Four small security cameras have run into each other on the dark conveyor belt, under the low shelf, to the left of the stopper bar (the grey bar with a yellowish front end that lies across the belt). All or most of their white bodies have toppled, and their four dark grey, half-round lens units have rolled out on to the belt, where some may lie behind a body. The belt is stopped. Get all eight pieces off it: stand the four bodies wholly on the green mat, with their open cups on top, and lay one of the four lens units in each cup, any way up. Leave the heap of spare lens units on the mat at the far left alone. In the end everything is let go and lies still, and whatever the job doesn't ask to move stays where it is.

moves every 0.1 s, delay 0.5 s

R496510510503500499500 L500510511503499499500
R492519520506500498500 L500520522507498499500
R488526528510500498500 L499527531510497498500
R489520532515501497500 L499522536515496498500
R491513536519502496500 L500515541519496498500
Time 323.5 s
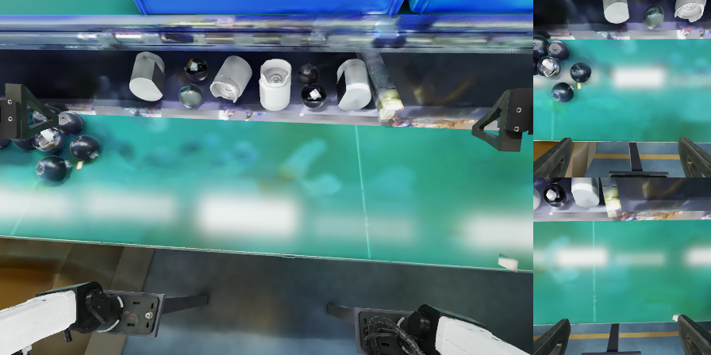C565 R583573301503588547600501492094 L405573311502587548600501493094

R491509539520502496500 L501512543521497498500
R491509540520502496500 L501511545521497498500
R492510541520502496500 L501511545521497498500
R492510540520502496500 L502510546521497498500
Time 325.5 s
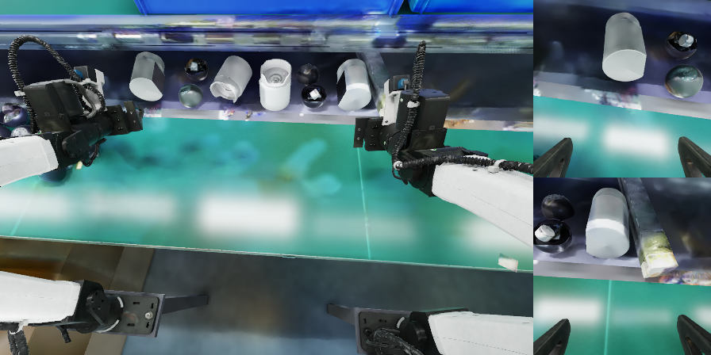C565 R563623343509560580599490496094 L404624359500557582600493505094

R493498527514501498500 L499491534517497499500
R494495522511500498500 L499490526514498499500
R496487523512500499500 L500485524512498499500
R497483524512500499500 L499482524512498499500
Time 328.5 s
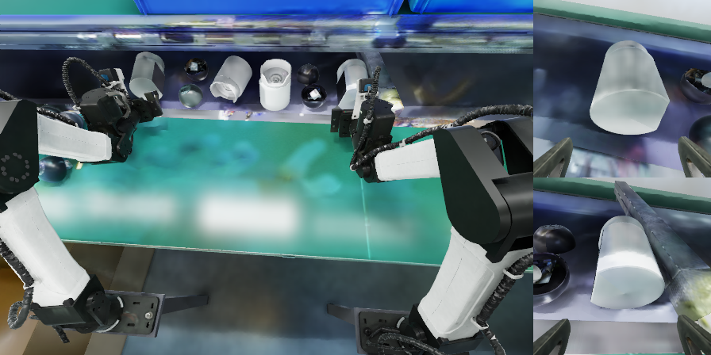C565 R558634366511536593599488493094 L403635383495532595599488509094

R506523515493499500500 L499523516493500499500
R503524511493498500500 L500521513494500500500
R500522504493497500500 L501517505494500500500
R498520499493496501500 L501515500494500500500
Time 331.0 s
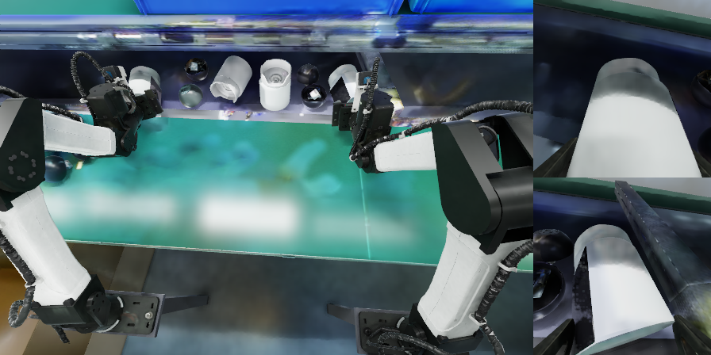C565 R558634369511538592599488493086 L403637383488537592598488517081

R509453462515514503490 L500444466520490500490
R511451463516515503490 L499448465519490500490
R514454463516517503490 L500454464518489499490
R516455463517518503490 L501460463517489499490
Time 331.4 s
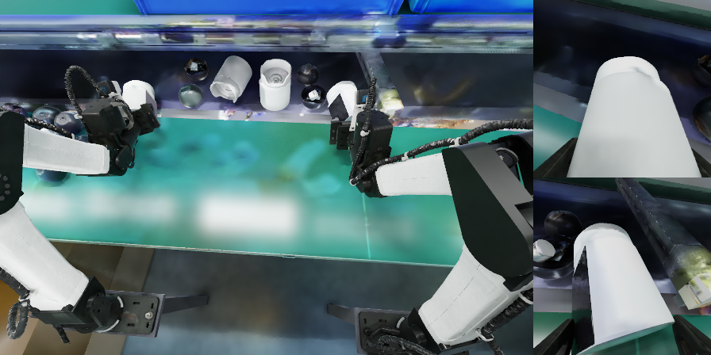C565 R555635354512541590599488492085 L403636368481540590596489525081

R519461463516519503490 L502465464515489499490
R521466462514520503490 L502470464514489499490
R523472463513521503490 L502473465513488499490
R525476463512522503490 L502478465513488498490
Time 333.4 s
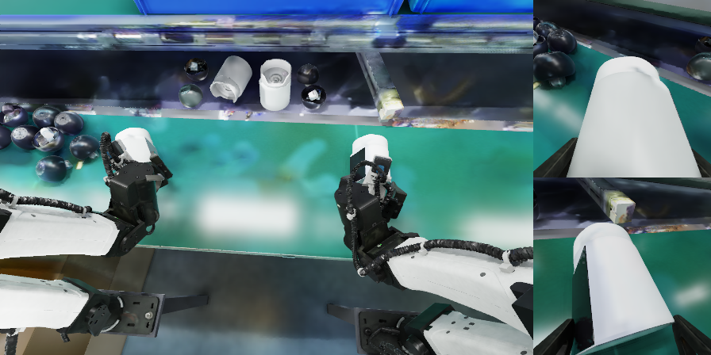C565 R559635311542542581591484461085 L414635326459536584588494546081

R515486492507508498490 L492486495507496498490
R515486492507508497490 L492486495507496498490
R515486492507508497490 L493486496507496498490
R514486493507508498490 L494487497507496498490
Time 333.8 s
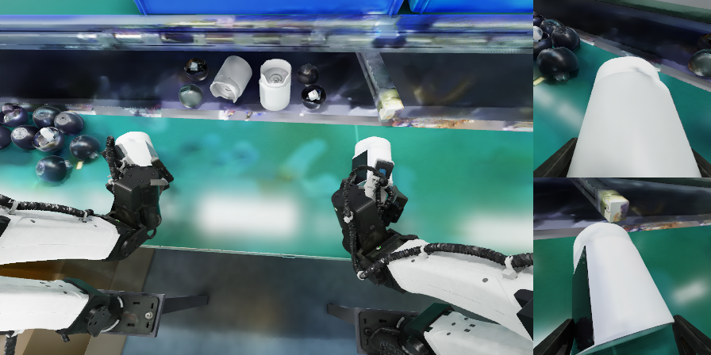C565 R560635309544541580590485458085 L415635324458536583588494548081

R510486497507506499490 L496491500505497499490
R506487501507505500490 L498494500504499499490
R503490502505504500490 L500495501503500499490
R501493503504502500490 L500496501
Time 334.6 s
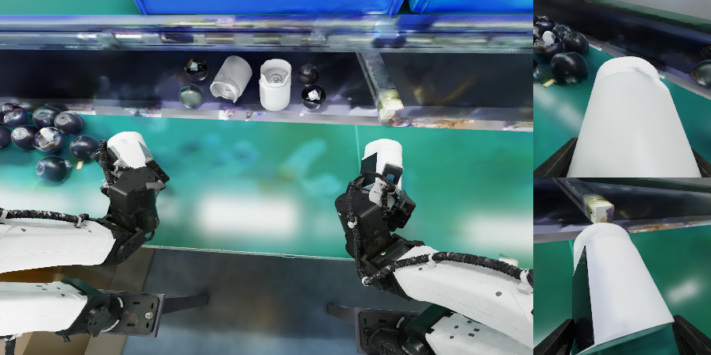C565 R564633306550538578587484453085 L412632322454533583586491551081

R498500502
hold
hold
hold
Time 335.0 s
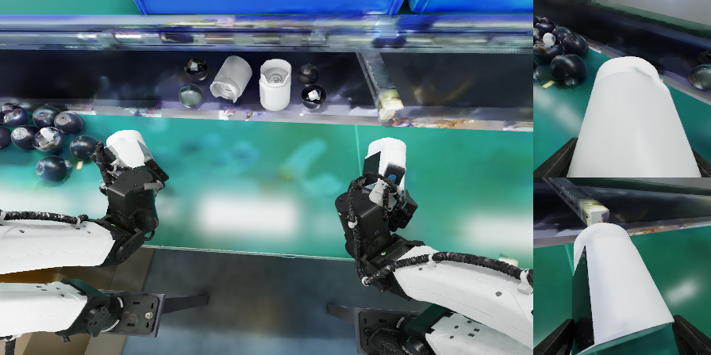C565 R564631306551535578586485451085 L413631323455531583586489551081

hold
hold
hold
hold
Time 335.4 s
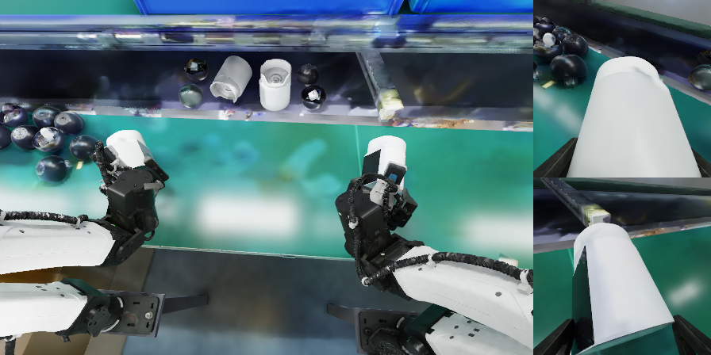C565 R564631306551534579586487450085 L413631323455531583586489550081

hold
hold
hold
hold
R499499501497500498490 L501504500500500499490
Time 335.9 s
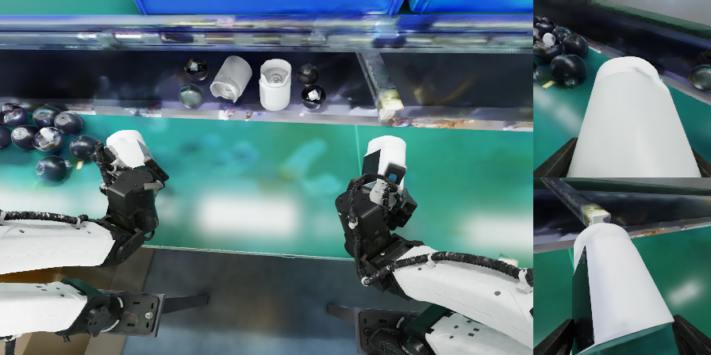C565 R564631306551535579586487450085 L413631323455531583586489550081

R499499501495500497490 L501506500501500497490
R499499501492500494490 L500509500502500496490
R501501498490500493490 L500510500503500495490
R502502496489500491490 L500510499503500494490
R502502495488501490490 L500509499503500494490
R502502495488501490490 L500508499503500495490
R503503495489501490490 L499508499502500496490
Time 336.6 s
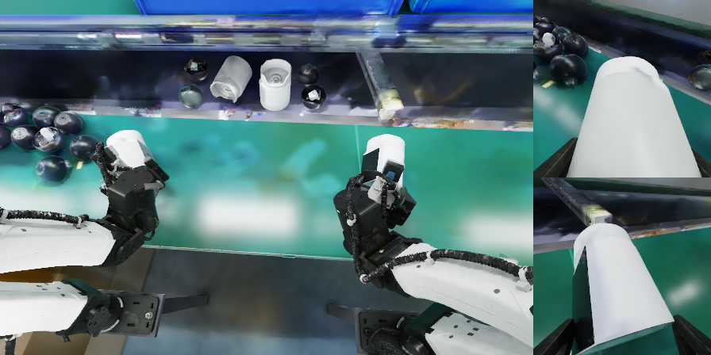C565 R563630308551535579586486451085 L413632323455531584586489550081

R506509493491502491490 L498508498502499496490
R507513492492502492490 L498507498502499496490
R506511493494502494490 L498507498502499496490
R505505494496501495490 L498506498501499497490
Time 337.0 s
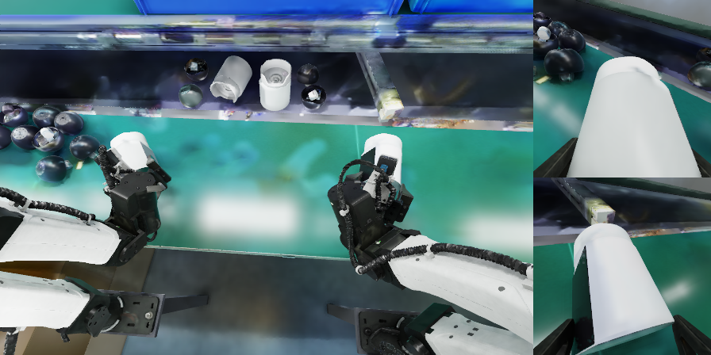C565 R562630309552538576585477453085 L413634323456531584586487549081

R504501495498501496490 L498504498501499497490
R505501495498501496490 L498503498501499497490
R504501495498501497514 L498504497501499497514
R504501495498502497509 L498504497500499497514
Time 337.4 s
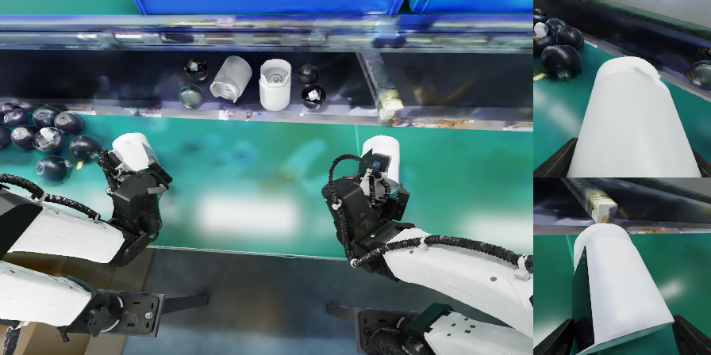C565 R562632309554541573584470454085 L414636323457531585586485549081

R504501495498501497508 L498504497500499498513
R503503496497500498500 L497507496
R502504496497500499500 L498507496497500501500
R501504496 L498507497497500501500
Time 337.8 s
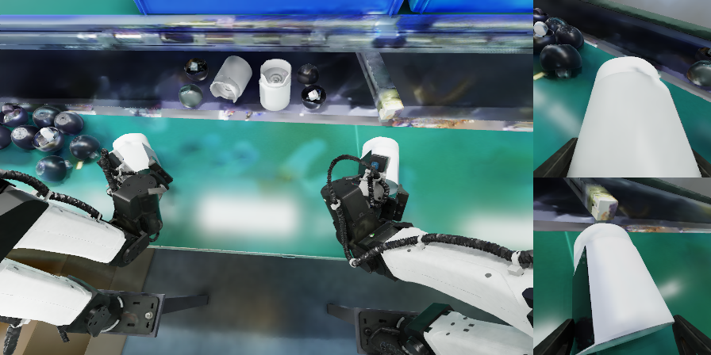C565 R562633308555541573584469455085 L414636323457530585586485549081

R500497497 L500499498
R499489497 L500492498
R498481499 L501486497
R497475500502500502500 L501482497
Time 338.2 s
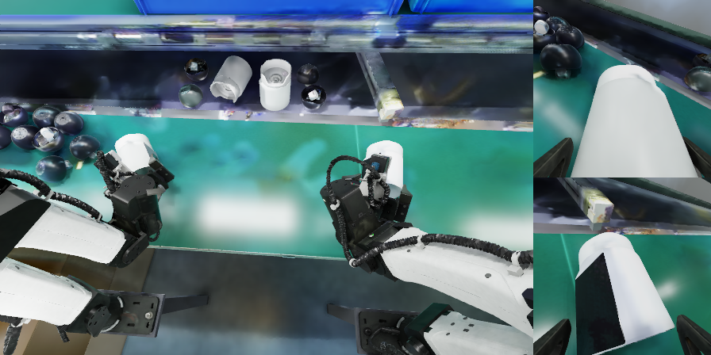C565 R563632308557539572582467453093 L413636323457529585585481549093

R497475499 L502485497497501502500
R498477497 L502487497496501502500
R499476496499500502500 L502486497496501502500
R500474497 L503482499497500502500
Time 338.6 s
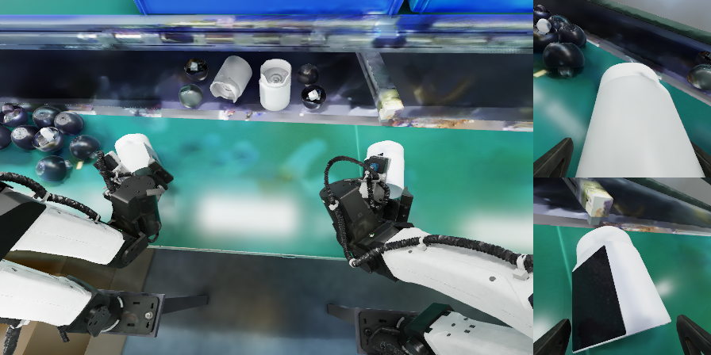C565 R564632307558540571581463455093 L413636323457530585585481550093

R499480499495500506500 L504480501496501501500
R499488501490499511500 L504478503494501500500
R499498503485498515500 L500487508488502496500
R499505503482498518500 L497498513482504493500
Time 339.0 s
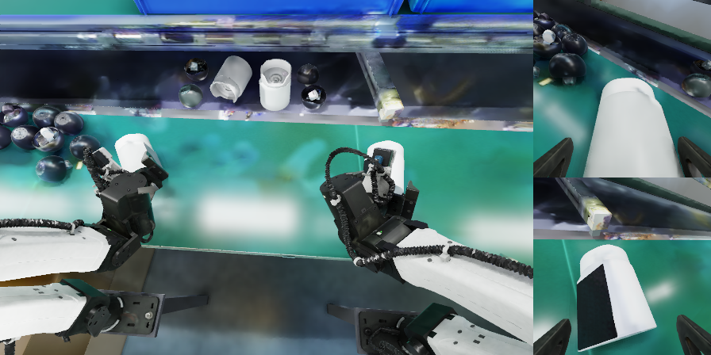C565 R562624307557540572582465455093 L412629322457530585584480550093

R497508502481497519500 L495509514476505490500
R494510502481496520500 L497515512473508488500
R493512502480496520500 L502514509472509486500
R492513502479496521500 L504515506471510485500
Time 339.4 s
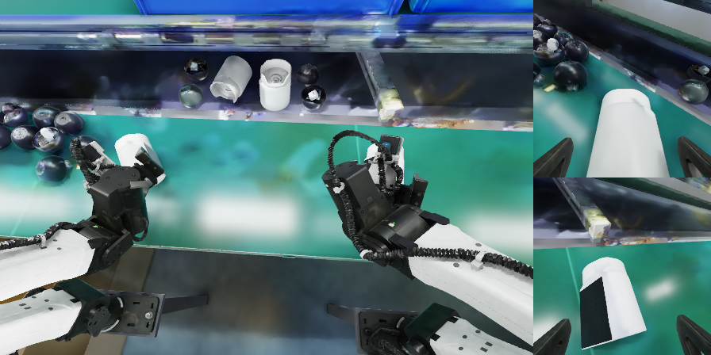C565 R562616308555545570583467456093 L412623322457531585584479550093

R491515502478495521500 L507514502471510485500
R491515501478494521500 L508513498471510485500
R491515501478493520500 L510510494471510485500
R490514501478493520500 L510508492471510485500
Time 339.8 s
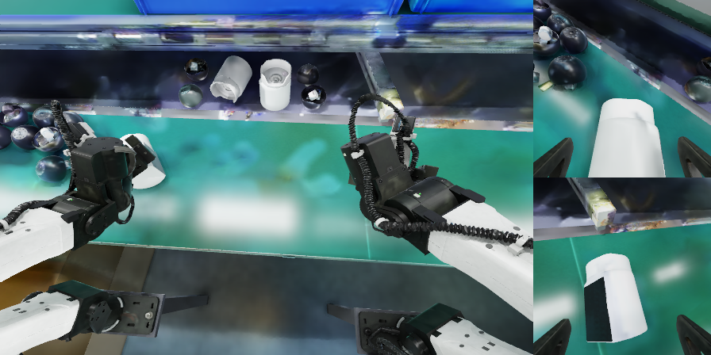C565 R563615310547563562588474460093 L408623328461550578582480554093

R490513501478493520500 L510505489471510486500
R491513501478493520500 L510504487471510486500
R492513500478493520500 L510503485471511486500
R493513500478493520500 L510502483471511486500
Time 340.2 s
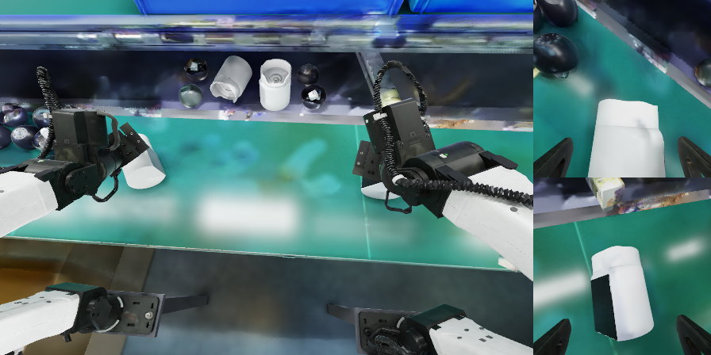C565 R564617313534580550591484463093 L407625331474572564582481554093

R494514499478493520500 L510501483470511485500
R496513499478493520500 L510500482470511485500
R498514498477493520500 L509499482470511485500
R499514498476493519500 L508498480470511484500
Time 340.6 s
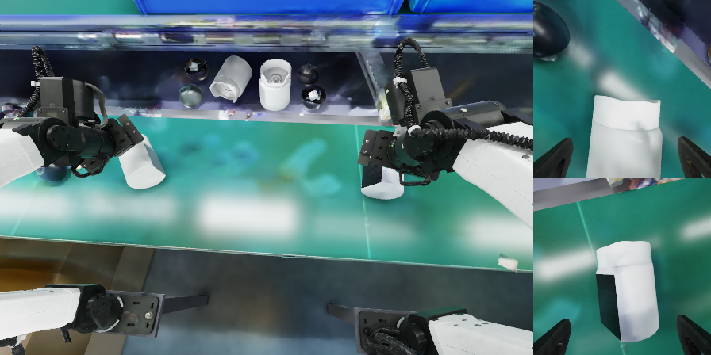C565 R564618316520592534594492466093 L407627332488588546581482556093

R498513496477493518500 L508497481472510485500
R497512493479494517500 L508496480474509486500
R496510490481495516500 L509495479477509487500
R494507489486496513500 L509493479482508489500
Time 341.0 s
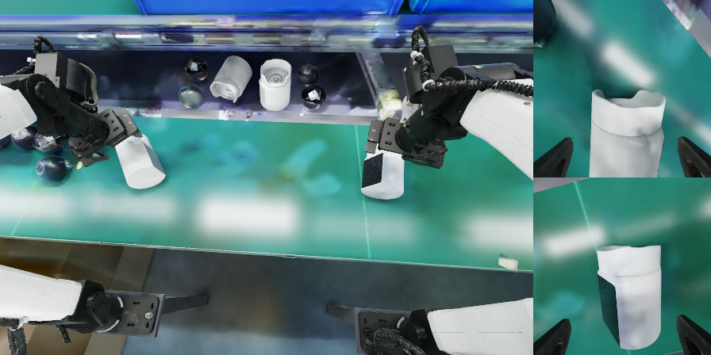C565 R566621319506598517595500469093 L407628333501597524581485556093

R494506490487497513500 L508492480483507490500
R495506491487497513500 L508492481483506490500
R497507495486498513500 L507493485483506490500
R498509494485499513500 L506493484482506490500
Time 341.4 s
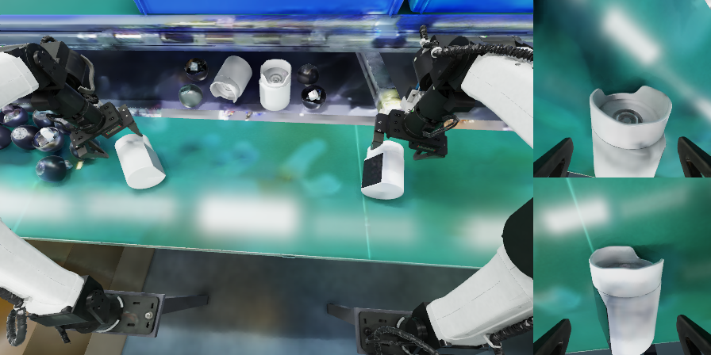C565 R569624322496600501596504472093 L406629335512599505582487556093

R496508491486499512500 L507492482484505491500
R493505489489499510500 L508490481487505492500
R491503488492500509500 L509490479489504493500
R491502489494500509500 L509490482491504494500
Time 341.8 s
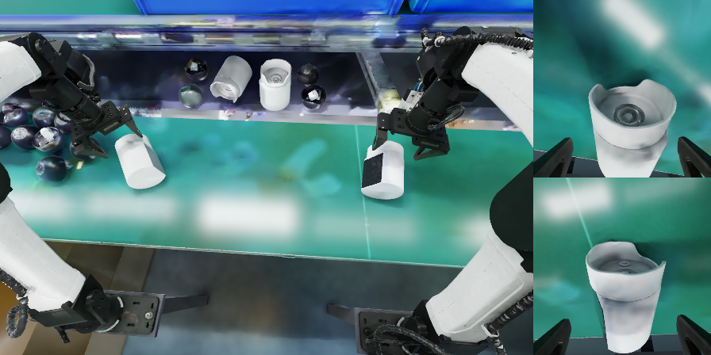C565 R571625323490599490596507474093 L406629334519598491583489554093

R491502491494500508500 L508491484492503494500
R492503491495500508500 L507491486493503495500
R493503493495501507500 L506492487494503496500
R495503496497501505500 L505494487494502497500
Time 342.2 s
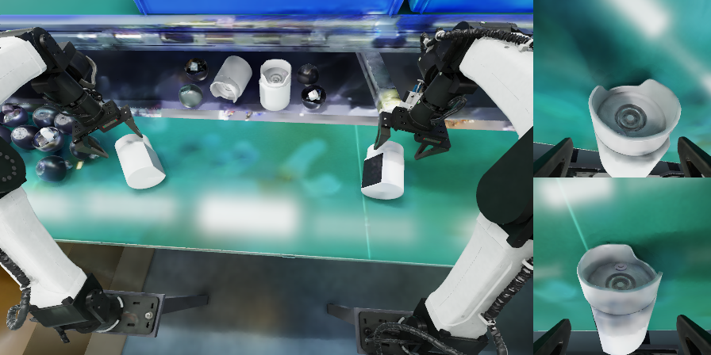C565 R572627324486597482596509475093 L406630334523596483584490554093

R497502497498501503500 L504496489495501498500
L502498492496500499500
L501499496
hold
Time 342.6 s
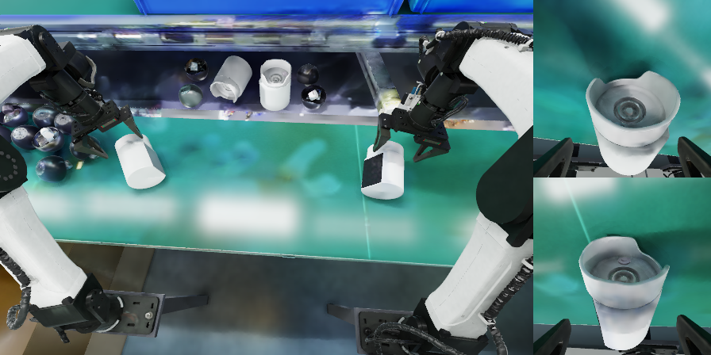C565 R571627322483596480596512475093 L407629333525595481585489552093

hold
hold
hold
R498495496504499506500 L502505499
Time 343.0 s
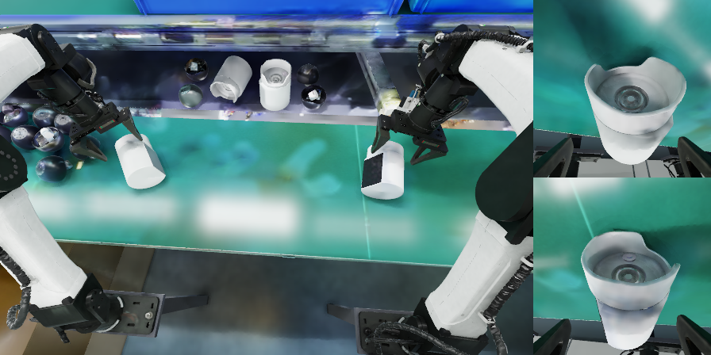C565 R570628321479595478595515474093 L408628330527593476585489552093

R496489493507498512500 L505510498500501501500
R495486491511498517500 L507515496
R495479495517498520500 L507519495
R500489503516498518500 L508520497501501502500
R504504508513499516500 L508519497501501503500
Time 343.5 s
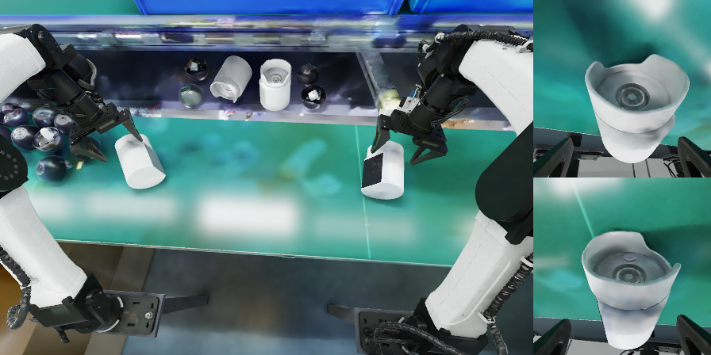C565 R570628321478595477595516474093 L408628330527593475585489552093

R504520510509499512500 L504520493500501505500
R502531508505499510500 L499521489499500507500
R494535507503498507500 L494519486497500508500
R488533506504498504500 L493516487497500508500
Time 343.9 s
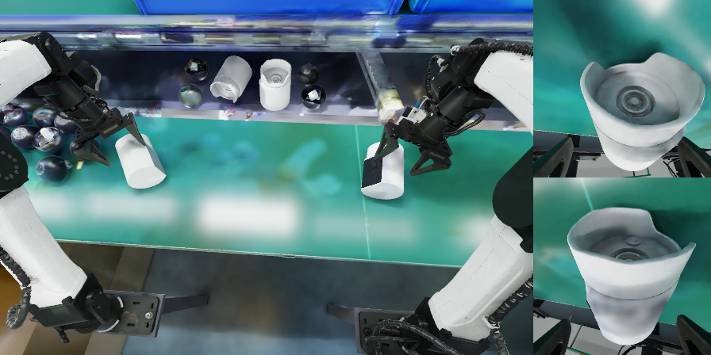C565 R570628315463590478591531473093 L409631329529592474585488552093

R487525506505499502500 L495511497502500507500
R488520508506500501500 L496511499503499506500
R491513509506499500500 L497508499503499505500
R494508509505500499500 L497504501503499505500
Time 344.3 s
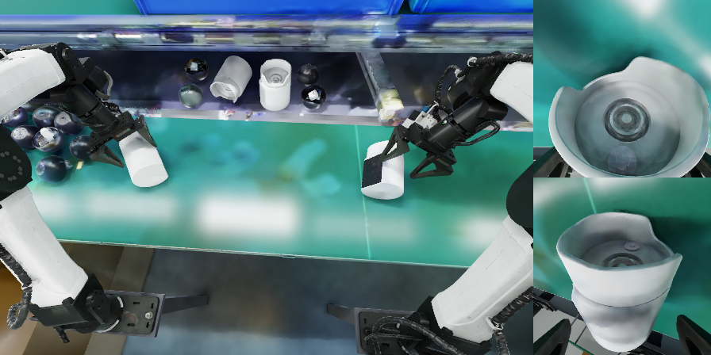C565 R572632315452586482586543474093 L414636329531592475585485550094

R496504508504501499500 L497502501503499505500
R496503507503501500500 L497501501503499505500
R496503506502500500460 L497501500502499504460
R495503505502500500460 L497500500502499504460
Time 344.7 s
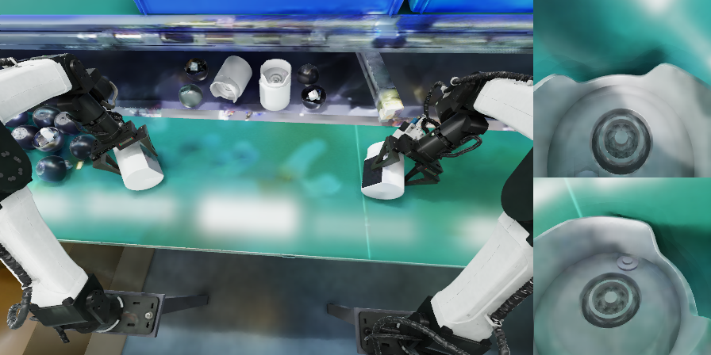C565 R570639314450584482585546475093 L413640326529591472586489551094

R500504504502500498460 L499499501503499503460
R501505504502500498460 L499499501502500503460
R501505504502500498460 L500499501502500502460
R501497504 L499491502
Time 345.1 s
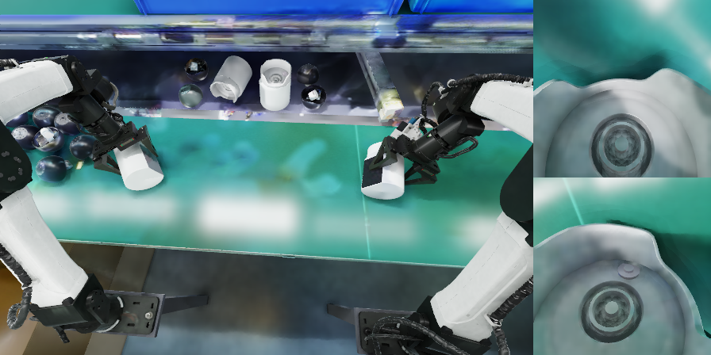C565 R569640315449584484585547476087 L413641326528592472585489551088

R502490504 L498483502
R503482504502500497490 L500474503504502499490
R503474504503500497490 L502465504506503499490
R503472505509501496490 L508462504513506496490
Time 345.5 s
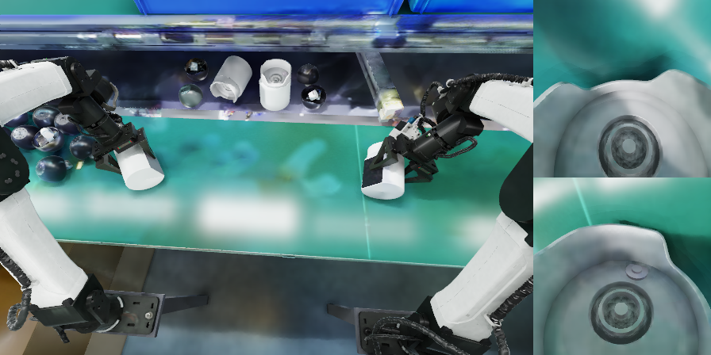C565 R568640315448584484584548476081 L412640326526593473585491552082

R501471504515502495490 L514463503518508493490
R500471503520503494490 L518469501522511491490
R499471504524503493490 L522477502523512489490
R500474509526503493490 L524481507525513488490
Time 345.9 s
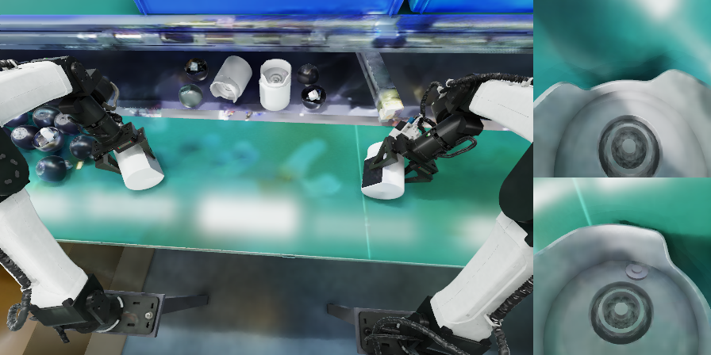C565 R568640315449584484585547476081 L412640326525593474585491551082

R500478512527503493490 L525481512527514487490
R501479515527504493490 L525479515528514487490
R501478516528504493490 L525477517530514487490
R502476518529504492490 L526476517530514487490
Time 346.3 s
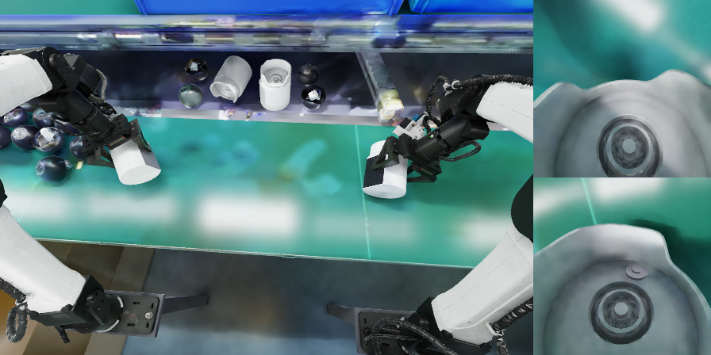C565 R569637314453588493587545479081 L414631325525596488588483544082

R502475520530503492490 L526475517531515487490
R502474521531503492490 L526473519532515487490
R503473523532503492490 L527472520533516487490
R504472523532504491490 L527470521533516487490
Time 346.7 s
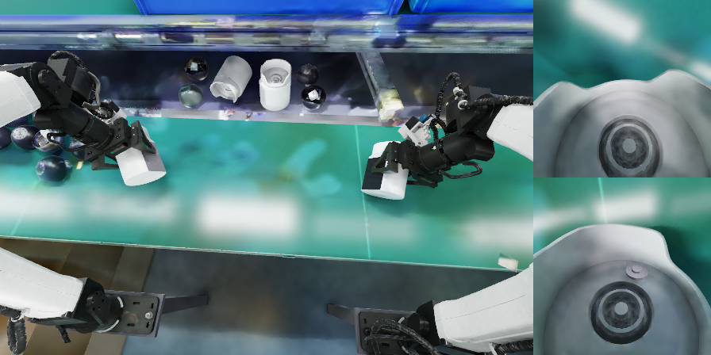C565 R568635313459591511589542484081 L419628324531595505590469531082

R504470525533504491490 L528468521534516487490
R505468526534504491490 L527467521535516487490
R505467527535503491490 L527465520536516487490
R505466528535503491490 L528463520536517487490
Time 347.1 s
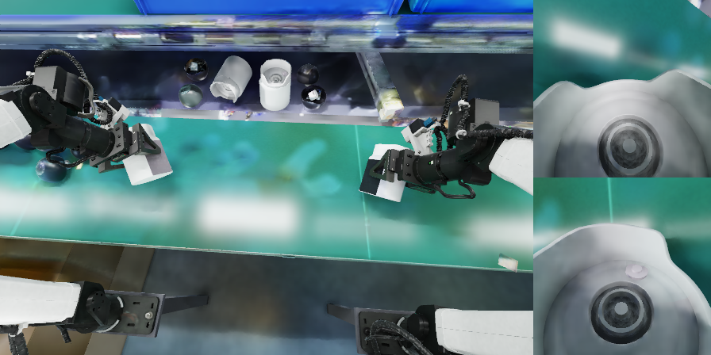C565 R567635312465589529591539489081 L425625323540589521589457514082

R505464529536504490490 L529461520537517488490
R506463529536504490490 L530460520538517489490
R506462529536504490490 L531460518539517490490
R507460529536505490490 L533460517540517491490
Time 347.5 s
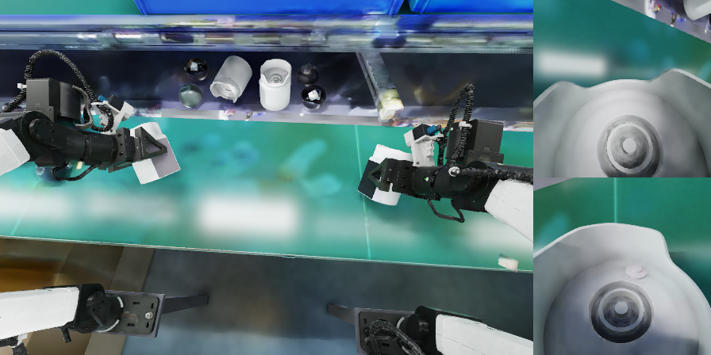C565 R566634311472584547594534494081 L431623324549579536586449495082

R508459528537505490490 L535459516541517491490
R509458528537505490490 L538461513542517493490
R509456527537506490490 L541462511543516494490
R510455528536506490490 L544465508541514497490
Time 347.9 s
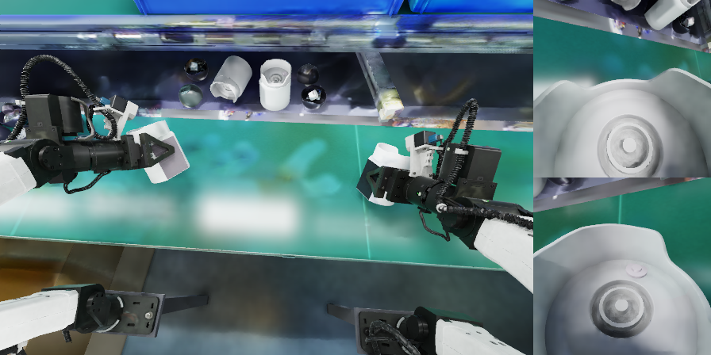C565 R565634312479574564596528499081 L437621325559566546580446475082

R511454530535506490490 L544468508539512499490
R513454531534506490490 L540475509535507502490
R514454531534506490490 L536484510531503504490
R517456535531506489490 L533491509527500506490
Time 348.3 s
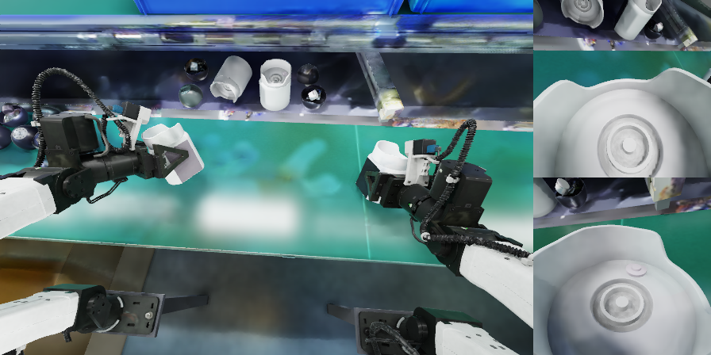C565 R565634313485561578598521502081 L446621324568551552573451453082

R521458538529507489490 L532493509526498507490
R524461538524507489490 L529491511525496507490
R524463538519507491490 L525489513523496505490
R524465535516507492490 L520485515522496503490
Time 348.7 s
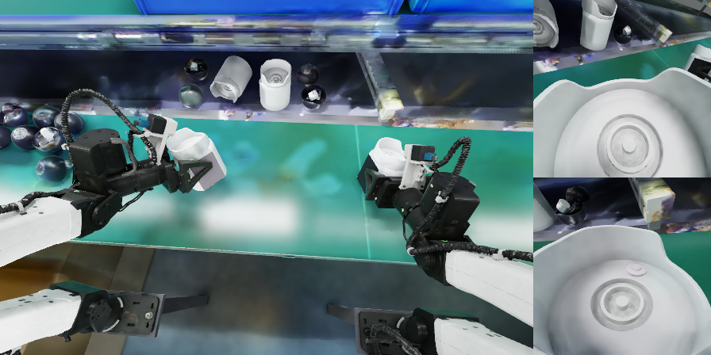C565 R567634316492548587599515501081 L461622320574541553566464434082

R520465528515506493490 L513480517519496500490
R518467525514505493490 L512479516518497500490
R517468524513504494490 L513479515517498499490
R518469524513505494490 L515482513516499499490
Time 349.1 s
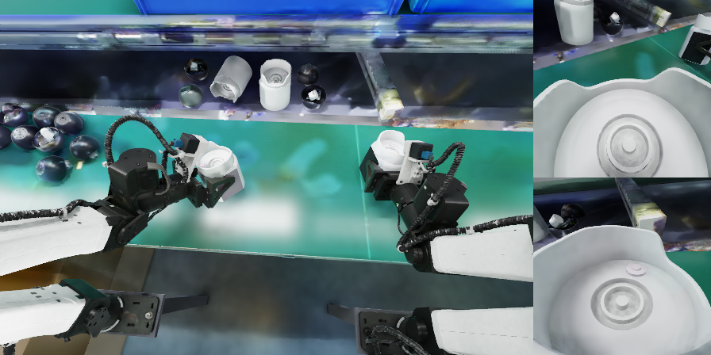C565 R569635323497539592600509500081 L471629316571544555568478430082

R517470523512504494490 L514482512515499498490
R515471521512504494490 L513479513515499498490
R515472521511504494490 L513478514515499497490
R515472521511504495490 L514479513515500497490
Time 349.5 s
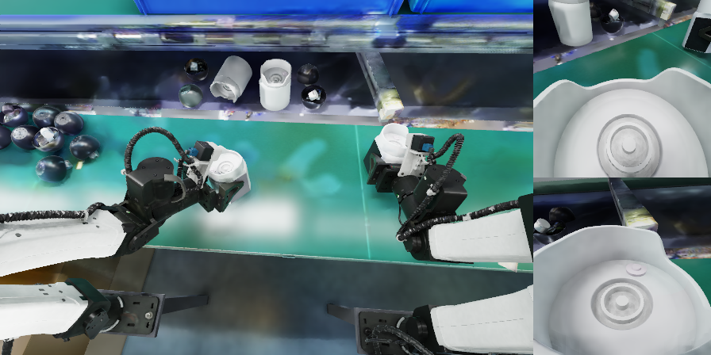C565 R573635327501538593600506497081 L475631315567544559570487430082

R515473520510504495490 L514480513514500497490
R514473518510504495490 L513477513514500496490
R513473516510503495490 L511474514513500495490
R512473515510503495490 L509474515512500495490
